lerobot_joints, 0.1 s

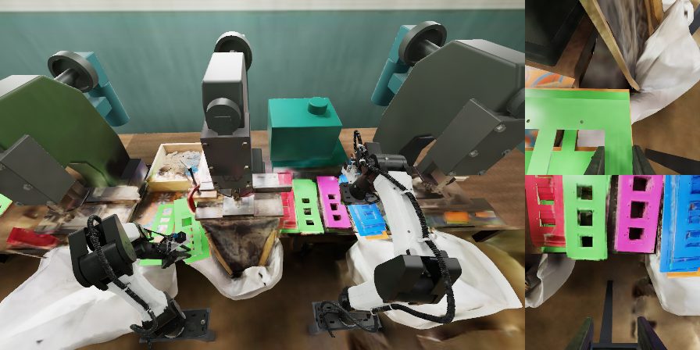R joints -7 86 93 -83 -2 -7, 297 -309 281, 24 0 -97, 0 -100 0, 35. L joints 32 107 47 -53 45 115, 229 284 58, 15 -74 -65, -96 -26 8, 22. Camera -88 8 873, 66 -4 -75, -5 -100 0
{"right_j1.pos": -6.7, "right_j2.pos": 86.5, "right_j3.pos": 92.8, "right_j4.pos": -82.5, "right_j5.pos": -1.6, "right_j6.pos": -6.6, "right_grip.pos": 38, "left_j1.pos": 32.1, "left_j2.pos": 106.5, "left_j3.pos": 46.6, "left_j4.pos": -52.5, "left_j5.pos": 44.9, "left_j6.pos": 114.7, "left_grip.pos": 23}

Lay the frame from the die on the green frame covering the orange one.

{"right_j1.pos": -6.7, "right_j2.pos": 86.5, "right_j3.pos": 92.8, "right_j4.pos": -82.5, "right_j5.pos": -1.6, "right_j6.pos": -6.6, "right_grip.pos": 39, "left_j1.pos": 30.8, "left_j2.pos": 107.7, "left_j3.pos": 42.5, "left_j4.pos": -47.3, "left_j5.pos": 49.6, "left_j6.pos": 113.1, "left_grip.pos": 0}
